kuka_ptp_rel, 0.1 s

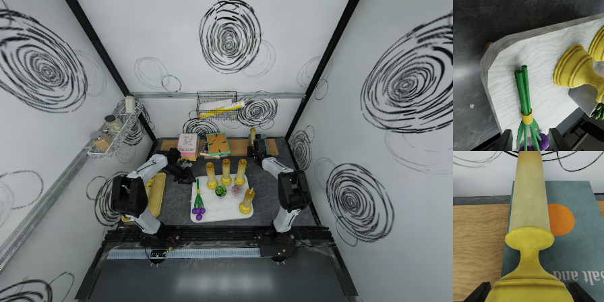R joints 10 102 67 -1 11 8, 502 -241 154, 81 -4 -58, -4 -100 0, 70. L joints -9 99 74 -71 38 -8, 270 158 134, -17 -59 -79, 8 -80 59, 34. Camera -110 -40 885, 63 -1 -78, -1 -100 0

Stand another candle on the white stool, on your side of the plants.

R: PTP_REL {A1 0.05, A2 -0.59, A3 0.38, A4 -0.94, A5 0.03, A6 0.02}
R: GRIP(52.6)
L: PTP_REL {A1 0.05, A2 -0.03, A3 -0.04, A4 -0.01, A5 0.00, A6 0.04}
L: GRIP(34.0)
